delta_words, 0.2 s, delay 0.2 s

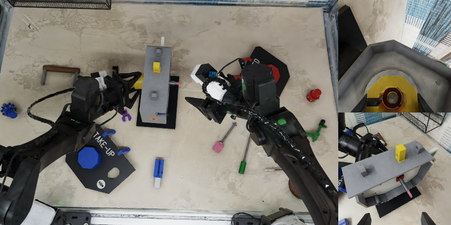R 74 749 294, -72 52 47, 53 -3 85, 57. L -84 867 365, 70 35 62, -1 -87 50, 46. Camera 1002, 1 95 30, 100 -1 0

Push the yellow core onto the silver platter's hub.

R right 0 tipaway 0 open 1 L right 7 down 1 near 6 cw 1 close 46
